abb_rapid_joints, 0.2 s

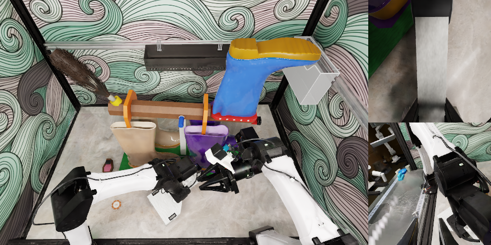R joints 15 69 70 -88 -74 -70, 127 -100 312, -24 94 -26, 95 17 -26, 27. L joints -61 104 73 -44 -3 -7, 201 -33 70, 18 -21 -96, -79 -61 -1, 30. Camera -127 -56 888, 64 1 -77, 0 -100 -1
T_ROB_R: MoveAbsJ [15.3,69.2,70.3,-87.6,-74.5,-70.1], vmax, fine, tool0;
T_ROB_R: g_MoveTo 27.3;
T_ROB_L: MoveAbsJ [-61.4,103.5,73.3,-43.9,-3.1,-7.4], vmax, fine, tool0;
T_ROB_L: g_MoveTo 29.9;

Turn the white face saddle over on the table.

T_ROB_R: g_MoveTo 28.5;
T_ROB_L: MoveAbsJ [-61.4,102.7,73.7,-45.8,-3.0,-7.2], vmax, fine, tool0;
T_ROB_L: g_MoveTo 0.0;
